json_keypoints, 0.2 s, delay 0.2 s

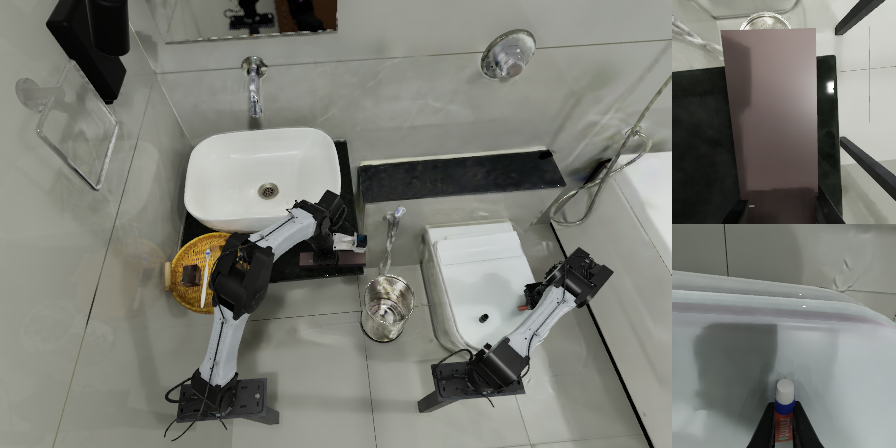R 258 -663 -293, -1 0 -100, -100 -9 1, 13. L 349 17 20, -4 -24 -97, -100 7 2, 37. Camera -116 21 986, 52 -2 -86, -7 -100 -2
{"right": {"points": [258.4, -662.8, -173.4, 274.1, -661.0, -293.5, 241.2, -664.0, -293.3]}, "left": {"points": [353.9, 46.3, 136.1, 320.9, 19.3, 20.4, 377.3, 15.3, 19.1]}}

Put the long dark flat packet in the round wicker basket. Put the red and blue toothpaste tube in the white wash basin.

{"right": {"points": [256.6, -656.4, -113.7, 269.0, -653.9, -233.9, 240.9, -656.8, -233.5]}, "left": {"points": [345.7, 72.1, 218.0, 321.6, 40.2, 102.0, 373.4, 44.8, 101.6]}}
